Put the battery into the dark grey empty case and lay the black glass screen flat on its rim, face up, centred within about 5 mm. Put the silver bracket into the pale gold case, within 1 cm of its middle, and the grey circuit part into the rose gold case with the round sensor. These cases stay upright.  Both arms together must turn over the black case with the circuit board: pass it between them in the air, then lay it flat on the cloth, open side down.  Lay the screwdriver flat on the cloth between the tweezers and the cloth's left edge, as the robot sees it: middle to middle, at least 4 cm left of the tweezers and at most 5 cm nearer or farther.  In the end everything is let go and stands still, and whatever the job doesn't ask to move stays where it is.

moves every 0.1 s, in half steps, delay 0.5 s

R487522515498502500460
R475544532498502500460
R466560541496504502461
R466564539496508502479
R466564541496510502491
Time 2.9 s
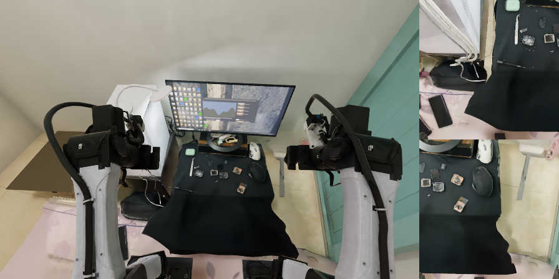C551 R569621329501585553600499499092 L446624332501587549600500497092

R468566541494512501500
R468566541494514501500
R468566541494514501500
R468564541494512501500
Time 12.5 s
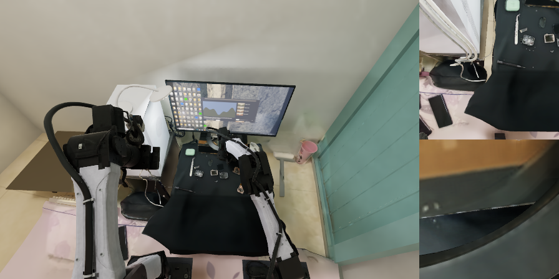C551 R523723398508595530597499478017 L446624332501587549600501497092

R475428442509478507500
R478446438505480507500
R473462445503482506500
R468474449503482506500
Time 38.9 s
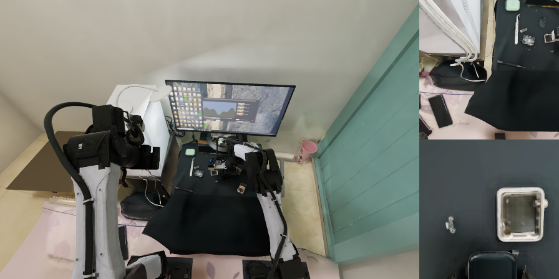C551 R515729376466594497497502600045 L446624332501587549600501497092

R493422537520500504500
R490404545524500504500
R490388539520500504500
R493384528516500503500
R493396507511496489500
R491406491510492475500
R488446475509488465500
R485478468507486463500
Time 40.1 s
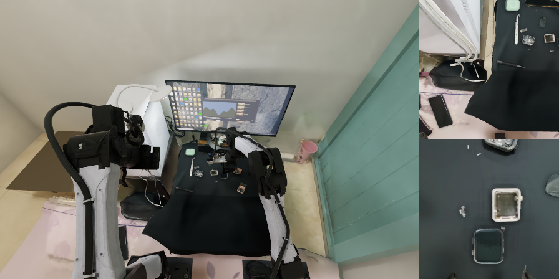C551 R515712376471596499494499600045 L446624332501587549600501497092

R505508486504498480500
R499504494507498485500
R498506496505500486500
R505508492503502486500
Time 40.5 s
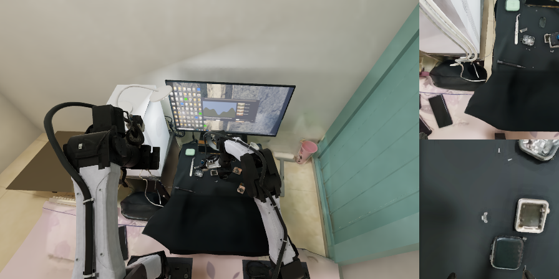C551 R512714370486599497486501599045 L446624332501587549600501497092

R505510492503502486500
R503516490503500486500
R503518490503500488500
R503514492501500490500
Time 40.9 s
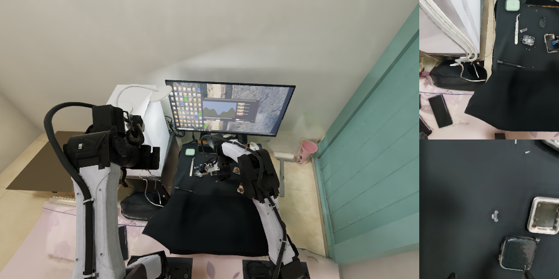C551 R512716367492600497484502599045 L446624332501587549600501497092

R505512492501502492500
R505510494501502492500
R505510494501502492500
R503510494501502494500
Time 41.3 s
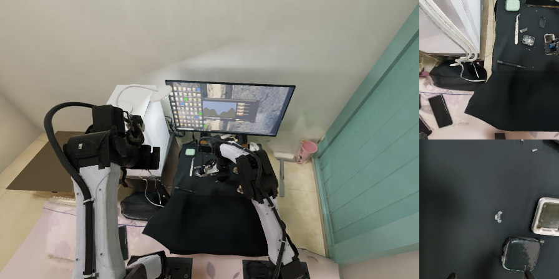C551 R512718366496600498483501599045 L446624332501587549600501497092

R503510494501502494500
R503508494
R502506496
R502504498
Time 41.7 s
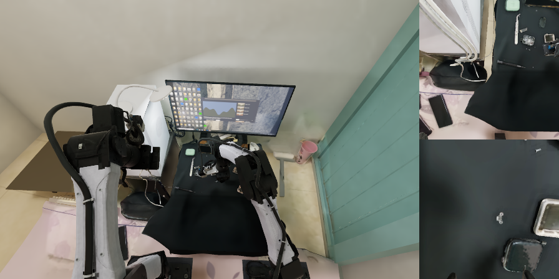C551 R512718366497600498483501598045 L446624332501587549600501497092

hold
hold
hold
hold
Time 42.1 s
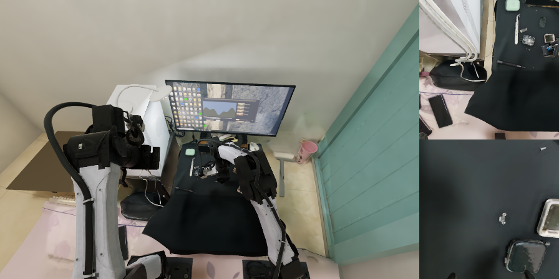C551 R512719366499600498483502599045 L446624332501587549600501497092

R483506511502500500476
R466510521504502502476
R460524524504502502488
R464528523
R478518518
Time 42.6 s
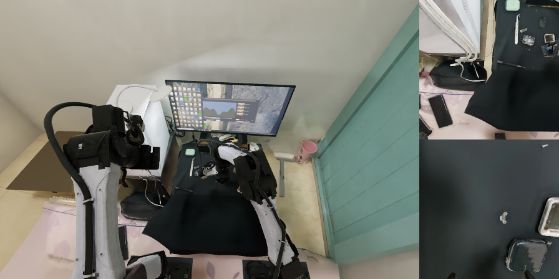C551 R512719366500600499484501599045 L446624332501587549600501497092

R486512519
R490506521506502503500
R490508519506502503500
R493512513
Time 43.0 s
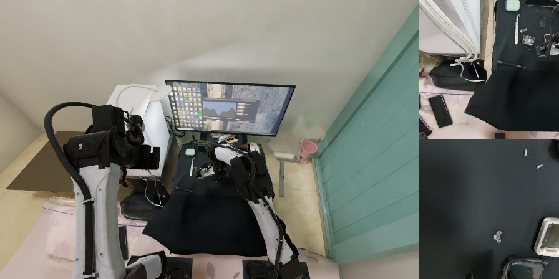C551 R508724367501600498484502599021 L446624332501587549600501497092

R493508511
R493508505500500502500
R496510502
R496512502
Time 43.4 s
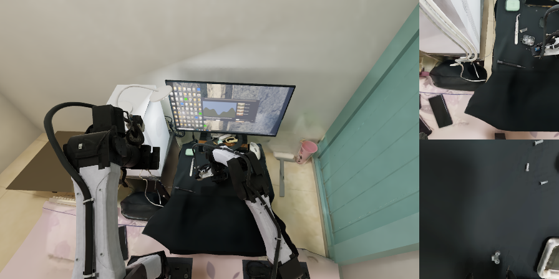C551 R507727367501600498485502599021 L446624332501587549600501497092

R496508504500500500500
R498508500
R498506500
R498504502
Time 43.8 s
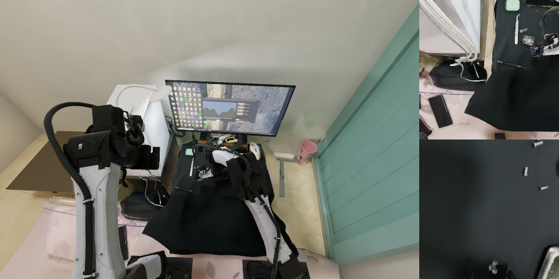C551 R507729367501600498485502599021 L446624332501587549600501497092

R498504502
R498504502
R498504502
R498504502
